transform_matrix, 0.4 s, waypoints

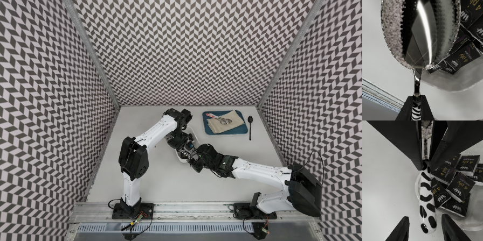R 230 12 131, 46 55 -69, 78 -63 1, 41. L 279 68 145, -13 -12 -98, 78 -63 -3, 12. Camera -113 61 881, 63 0 -78, 0 -100 0
right matrix: 0.432 0.775 0.461 0.230 0.542 -0.632 0.555 0.012 0.721 0.010 -0.693 0.131; gripper: 0.041
left matrix: 0.617 0.776 -0.135 0.279 0.767 -0.631 -0.117 0.068 -0.176 -0.031 -0.984 0.145; gripper: 0.012

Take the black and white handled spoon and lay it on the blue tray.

right matrix: 0.411 0.775 0.480 0.234 0.517 -0.632 0.578 0.021 0.751 0.010 -0.660 0.144; gripper: 0.040
left matrix: 0.630 0.767 -0.120 0.277 0.757 -0.641 -0.125 0.070 -0.173 -0.012 -0.985 0.153; gripper: 0.000
